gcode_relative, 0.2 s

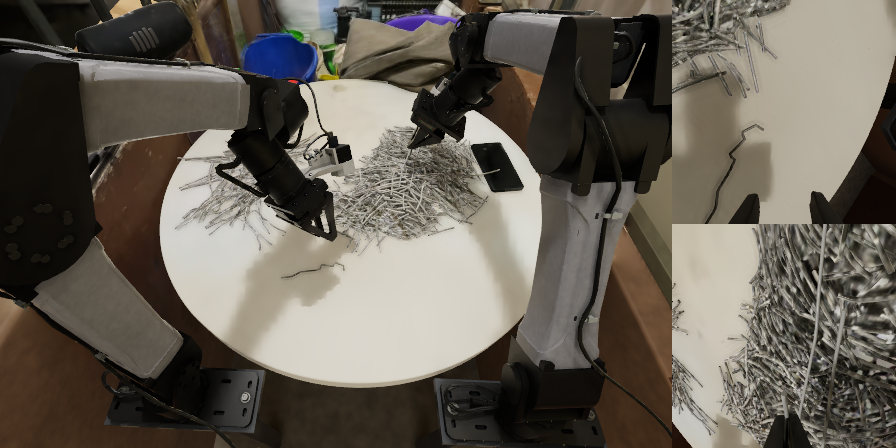R 461 -118 99, 15 44 -88, -20 -86 -46, 3. L 233 45 108, -18 -50 -85, -60 -62 50, 32. Camera -84 -2 549, 60 5 -80, 5 -100 -3

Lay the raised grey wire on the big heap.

T1 G91 G1 X0.9 Y-2.7 Z-13.8 A-0.4 B0.3 C-0.2 S0.0
T2 G91 G1 X-3.2 Y5.4 Z-17.2 A8.2 B-5.7 C-13.0 S33.3
